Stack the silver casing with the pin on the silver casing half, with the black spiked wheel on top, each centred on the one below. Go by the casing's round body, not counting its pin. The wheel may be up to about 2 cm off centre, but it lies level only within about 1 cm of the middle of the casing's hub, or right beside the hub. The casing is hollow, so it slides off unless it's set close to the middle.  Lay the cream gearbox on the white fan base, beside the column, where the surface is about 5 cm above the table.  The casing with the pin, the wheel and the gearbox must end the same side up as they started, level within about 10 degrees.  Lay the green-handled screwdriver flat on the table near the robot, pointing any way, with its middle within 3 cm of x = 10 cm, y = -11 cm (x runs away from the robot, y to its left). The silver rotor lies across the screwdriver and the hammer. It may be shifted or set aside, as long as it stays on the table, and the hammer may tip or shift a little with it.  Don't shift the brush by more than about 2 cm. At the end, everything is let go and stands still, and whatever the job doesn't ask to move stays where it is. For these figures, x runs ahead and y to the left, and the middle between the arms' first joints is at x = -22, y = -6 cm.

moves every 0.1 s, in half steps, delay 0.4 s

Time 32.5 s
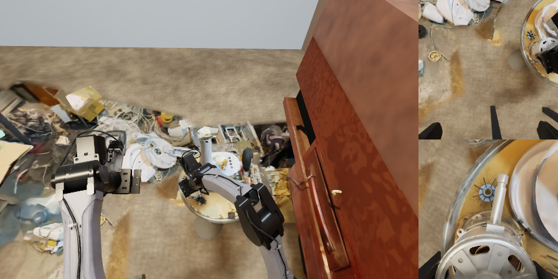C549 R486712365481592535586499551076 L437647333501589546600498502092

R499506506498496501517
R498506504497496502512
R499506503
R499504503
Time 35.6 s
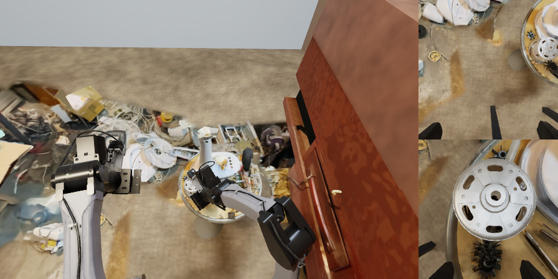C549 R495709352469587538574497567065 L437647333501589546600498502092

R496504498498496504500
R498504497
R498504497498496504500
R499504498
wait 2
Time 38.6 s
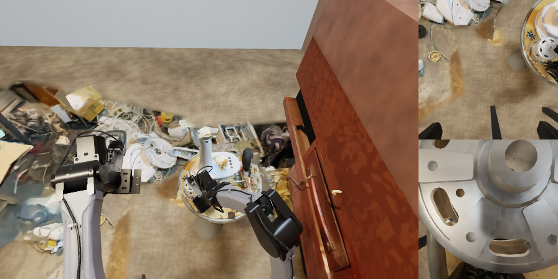C549 R495721351472591530573500568038 L437647333501589546600498502092

R490342521503524501490
R480378535502524499490
R476420537497522495490
R475462538493520490490
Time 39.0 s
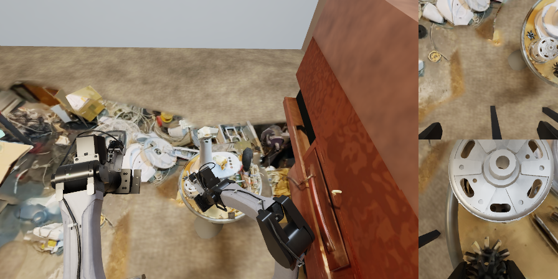C549 R497709349472591530575501566038 L437647333501589546600498502092

R475502538490520488490
R479516533491518489490
R483510525495516492490
R490510514498512494490
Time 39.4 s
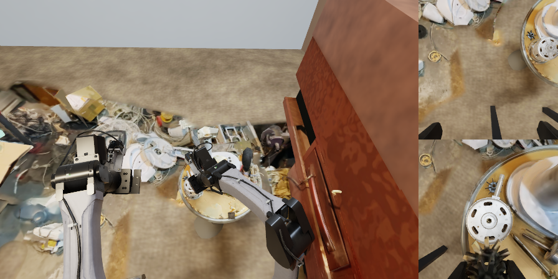C549 R490689360470588538581502559038 L437647333501589546600498502092

R498512504499508496490
R499516498499506496490
R497520499499506496490
R497524499499506496490
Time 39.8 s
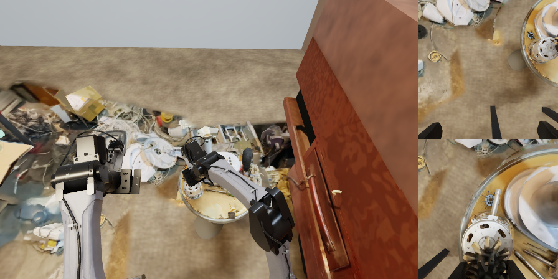C549 R486693365474590536584502555038 L437647333501589546600498502092

R497526499499506496490
R499524498502506496490
R497522499502506496490
R497522499502506496490
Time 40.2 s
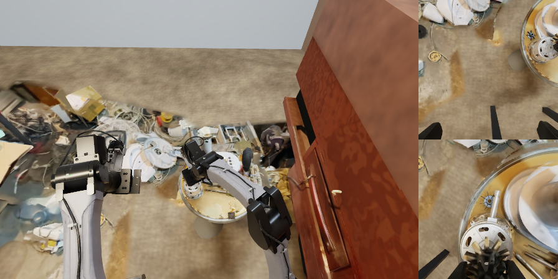C549 R486695366475590535584502554038 L437647333501589546600498502092

R496512501503506498490
R497510499503506498490
R497506499502504496490
R497502499502504496490
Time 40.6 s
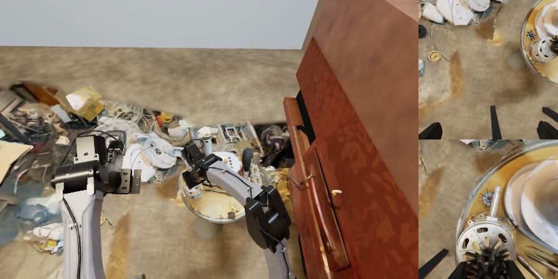C549 R486698366476591535584502554038 L437647333501589546600498502092

R497502499502504496490
R497502499502504496490
R497502499502504496490
R497502499502504496490
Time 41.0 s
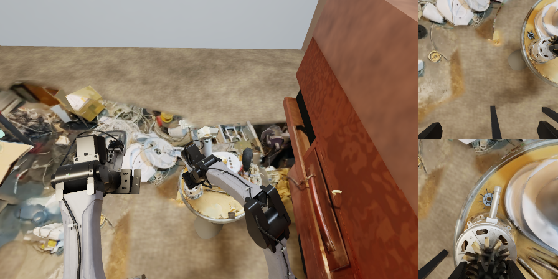C549 R486700366476590535584502554038 L437647333501589546600498502092

R497502499502504496490
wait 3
R501496502
R499496503
R498496501
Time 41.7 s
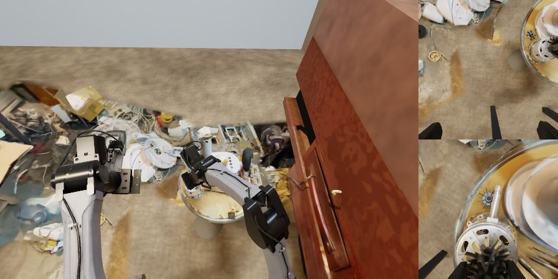C549 R486700365477591536585500553038 L437647333501589546600498502092

R498496501
R498496501
R498496501
R498496501
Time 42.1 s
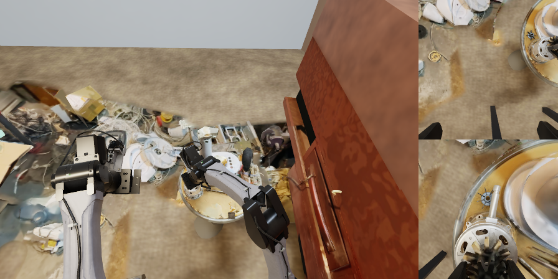C549 R486700366478591536585500552038 L437647333501589546600498502092

R498496501
R498496501
R498496501
R498496501
R498496501
R498496501
R497504499
R498514497497500499490
R499522496496500498490
R498528494495500496490
R498522497
R498512497
R498504497498500501522
R499500498498500501522
R499500498500500500515
hold
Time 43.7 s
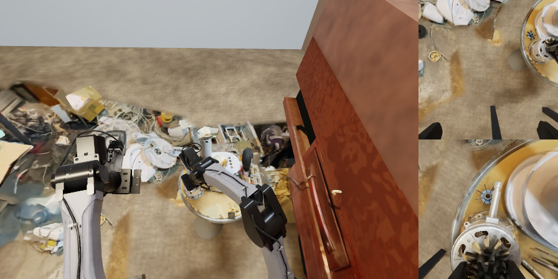C549 R486704365480592534585499552038 L437647333501589546600498502092

hold
hold
R501484494
R505466490
